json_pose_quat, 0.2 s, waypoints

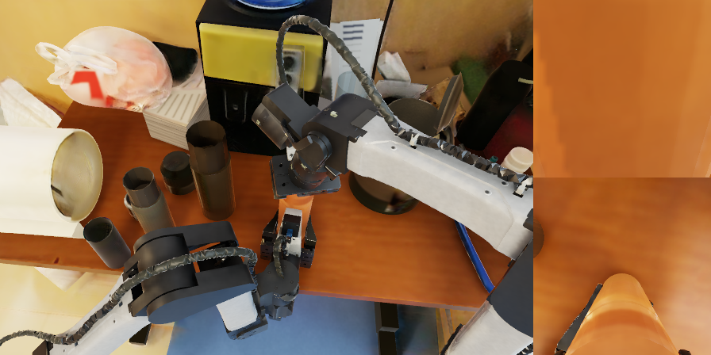R 294 -66 173, 38 5 -92, 15 -99 0, 61. L 299 -65 50, 98 -21 -1, -21 -98 -1, 60. Camera -93 -2 715, 60 -1 -80, -1 -100 1
{"right": {"position": [0.294, -0.066, 0.173], "rotation": [0.014, -0.978, -0.071, -0.195], "gripper": 0.061}, "left": {"position": [0.299, -0.065, 0.050], "rotation": [0.068, 0.706, -0.078, 0.701], "gripper": 0.060}}

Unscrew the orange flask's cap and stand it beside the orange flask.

{"right": {"position": [0.294, -0.061, 0.173], "rotation": [0.054, -0.936, -0.298, -0.181], "gripper": 0.042}, "left": {"position": [0.298, -0.063, 0.046], "rotation": [0.064, 0.710, -0.078, 0.697], "gripper": 0.042}}
